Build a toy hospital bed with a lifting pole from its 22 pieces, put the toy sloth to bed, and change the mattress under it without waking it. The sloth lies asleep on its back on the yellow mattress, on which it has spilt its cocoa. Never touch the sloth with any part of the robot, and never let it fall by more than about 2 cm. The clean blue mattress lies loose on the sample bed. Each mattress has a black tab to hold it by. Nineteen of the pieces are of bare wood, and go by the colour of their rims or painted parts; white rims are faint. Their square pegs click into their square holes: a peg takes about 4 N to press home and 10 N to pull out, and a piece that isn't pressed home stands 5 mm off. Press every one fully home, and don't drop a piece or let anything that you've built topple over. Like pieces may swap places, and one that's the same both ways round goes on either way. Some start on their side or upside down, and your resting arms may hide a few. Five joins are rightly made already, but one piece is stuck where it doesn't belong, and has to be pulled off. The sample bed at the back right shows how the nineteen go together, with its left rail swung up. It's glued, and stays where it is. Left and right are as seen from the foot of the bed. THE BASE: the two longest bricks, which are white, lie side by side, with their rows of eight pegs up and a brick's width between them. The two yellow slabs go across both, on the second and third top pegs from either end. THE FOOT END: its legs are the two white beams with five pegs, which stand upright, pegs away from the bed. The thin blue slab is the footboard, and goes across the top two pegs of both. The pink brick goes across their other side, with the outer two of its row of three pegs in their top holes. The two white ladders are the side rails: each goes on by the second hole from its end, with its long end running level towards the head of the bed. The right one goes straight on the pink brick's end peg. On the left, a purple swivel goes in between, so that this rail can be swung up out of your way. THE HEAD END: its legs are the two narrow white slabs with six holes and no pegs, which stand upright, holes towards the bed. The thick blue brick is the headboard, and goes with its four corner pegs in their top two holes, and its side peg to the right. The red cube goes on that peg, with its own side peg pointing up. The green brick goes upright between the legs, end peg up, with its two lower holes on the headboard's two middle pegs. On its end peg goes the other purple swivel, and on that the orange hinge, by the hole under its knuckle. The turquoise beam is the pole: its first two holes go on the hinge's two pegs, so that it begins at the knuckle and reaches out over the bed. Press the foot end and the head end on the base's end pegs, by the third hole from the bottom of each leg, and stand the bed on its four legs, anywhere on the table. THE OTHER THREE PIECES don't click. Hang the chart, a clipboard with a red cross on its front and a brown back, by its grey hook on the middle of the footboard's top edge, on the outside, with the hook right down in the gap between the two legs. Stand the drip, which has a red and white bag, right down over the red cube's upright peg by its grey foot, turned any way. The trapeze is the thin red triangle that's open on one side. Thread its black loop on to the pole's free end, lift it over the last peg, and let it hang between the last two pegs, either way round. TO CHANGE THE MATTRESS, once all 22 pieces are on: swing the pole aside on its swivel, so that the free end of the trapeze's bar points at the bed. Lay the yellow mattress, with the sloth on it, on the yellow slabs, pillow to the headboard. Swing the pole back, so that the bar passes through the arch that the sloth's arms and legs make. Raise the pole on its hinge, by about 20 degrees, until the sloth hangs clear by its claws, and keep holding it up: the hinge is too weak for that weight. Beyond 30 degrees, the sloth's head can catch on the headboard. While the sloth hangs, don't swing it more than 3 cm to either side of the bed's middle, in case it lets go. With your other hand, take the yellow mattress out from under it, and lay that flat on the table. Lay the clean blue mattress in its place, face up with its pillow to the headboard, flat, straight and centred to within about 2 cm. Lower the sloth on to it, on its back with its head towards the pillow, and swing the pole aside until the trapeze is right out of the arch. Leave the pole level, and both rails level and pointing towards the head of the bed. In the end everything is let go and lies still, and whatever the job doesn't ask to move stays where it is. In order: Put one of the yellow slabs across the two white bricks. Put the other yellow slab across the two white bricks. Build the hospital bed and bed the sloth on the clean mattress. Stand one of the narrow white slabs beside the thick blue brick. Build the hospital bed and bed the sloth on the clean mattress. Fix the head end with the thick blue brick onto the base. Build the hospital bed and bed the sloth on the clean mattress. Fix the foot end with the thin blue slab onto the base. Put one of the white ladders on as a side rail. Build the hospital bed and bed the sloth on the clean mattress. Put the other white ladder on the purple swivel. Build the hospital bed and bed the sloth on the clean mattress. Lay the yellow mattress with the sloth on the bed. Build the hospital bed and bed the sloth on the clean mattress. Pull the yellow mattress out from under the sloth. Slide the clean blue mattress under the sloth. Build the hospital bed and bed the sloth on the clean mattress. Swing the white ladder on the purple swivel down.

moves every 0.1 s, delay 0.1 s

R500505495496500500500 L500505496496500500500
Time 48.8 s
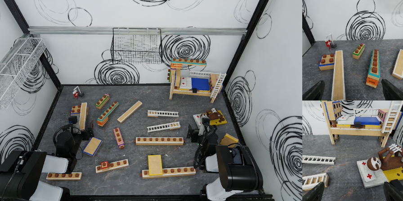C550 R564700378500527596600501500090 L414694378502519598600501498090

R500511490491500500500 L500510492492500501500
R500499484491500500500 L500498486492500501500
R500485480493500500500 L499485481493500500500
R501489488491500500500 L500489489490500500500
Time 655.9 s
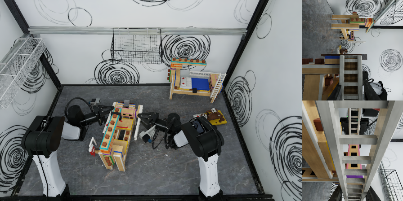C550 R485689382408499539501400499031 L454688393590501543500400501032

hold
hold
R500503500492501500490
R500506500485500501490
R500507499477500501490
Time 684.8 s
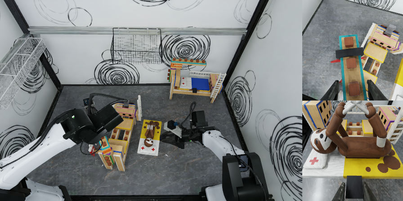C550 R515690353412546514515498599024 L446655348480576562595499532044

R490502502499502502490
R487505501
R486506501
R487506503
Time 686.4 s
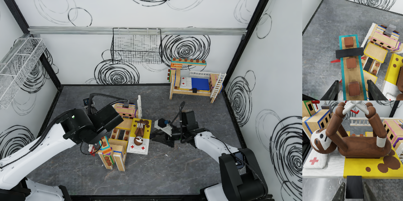C550 R503688353409540511512500599024 L446655348480576562595499532045

R503510509501504496490
R503511509501504496490
R503511508500504496490
R503511508500504496490
R503511508500504496490
R503511508500504496490
R503511508501504496490
R503511508501504496490
R503511508501504496490
R504511508500504495490
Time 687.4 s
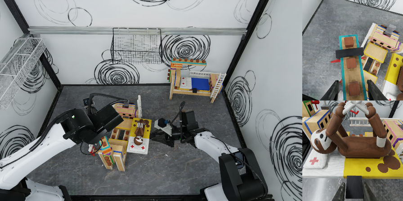C550 R503688353409540511512500599024 L446655348480576562595499532045

R504512508500504495490
R503510507500504496490
R503509506500503497490
R503508505500503497490
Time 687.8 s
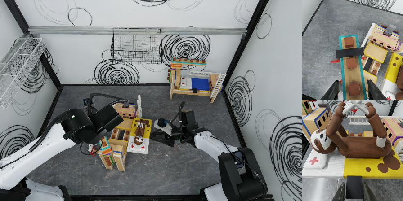C550 R503689354410541512513500599024 L446655348480576562595499532045

R503508505501503497490
R503508505500503497490
R502508505500503497490
R502508504500502497490
R502508505500502497490
R502508504500502497490
R502508505501502497490
R502509506501502498490
R501509506501502497490
R501509506501502497490
R501508505500502497490
R500507505501502498490
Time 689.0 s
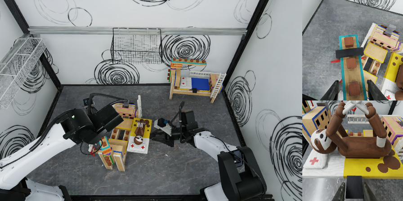C550 R503689355410541512513500599024 L446655348480576562595499532045

R500507505501502498490
R501507505501502498490
R501507504500502497490
R501508504500502497490
R502508504500502497490
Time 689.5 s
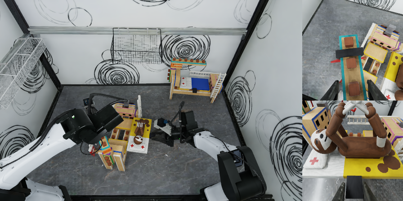C550 R503689355410541512513500599024 L446655348480576562595499532045

R502508504500502497490
R502508504500502497490
R502508504500502497490
R502508504500502497490
R502507503500502497490
R501504502
R501502501
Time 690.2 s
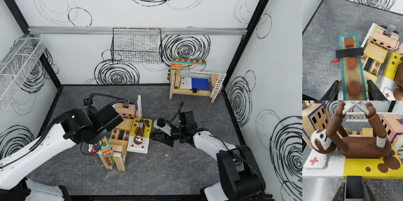C550 R503691356411543513515500599024 L446655348480576562595499532045

hold
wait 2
R498501500
R497500501501501500490
R495500501
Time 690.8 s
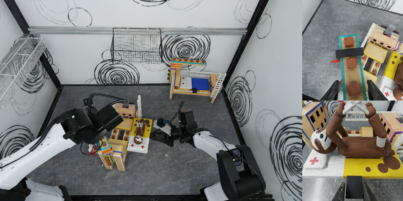C550 R503691356411544514515500599024 L446655348480576562595499532045

R494499502
R494500502
R493501502
R493501502
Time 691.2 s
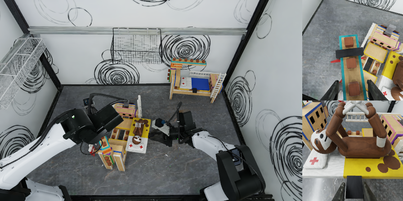C550 R502691356411544514515498599024 L446655348480576562595499532045

R493500502
R494499503
R494499503
R494499503
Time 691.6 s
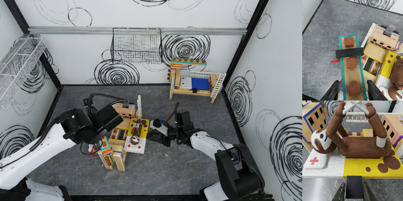C550 R499691356411544514515499599024 L446655348480576562595499532045

R493499503
R495498503
R497498504
R499498504
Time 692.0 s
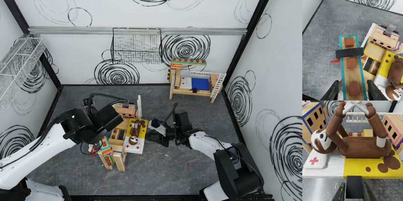C550 R498692355411544513515499599024 L446655348480576562595499532045

R499498504
R499498503
R499498503
R499498503
R499498503
R499498503
R499498502
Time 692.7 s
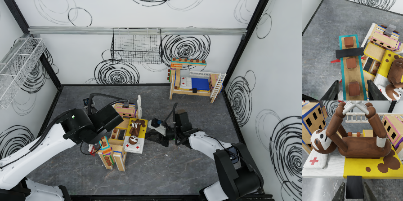C550 R498691356411544514515499599024 L446655348480576562595499532045

R500499502
hold
hold
hold
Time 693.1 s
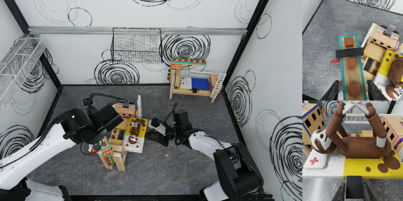C550 R498691356411543515516499599024 L446655348480576562595499532045

R497499501
R494498502
R490498503
R488497505500501501490
R485495507
R483493509
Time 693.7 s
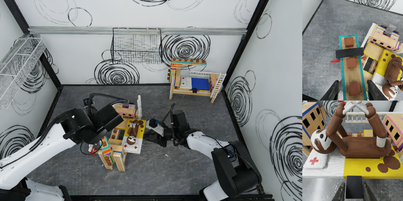C550 R495693356411544514515501599024 L446655348480576562595499532045

R480492509502501501490
R479492509503501501490
R479492509502502501490
R479492509502502501490
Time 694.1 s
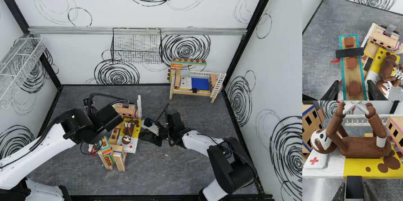C550 R489693357411544513515501599024 L446655348480576562595499532045

R480492509502502501490
R480492509503502502490
R482492509503501502490
R483492509503501502490
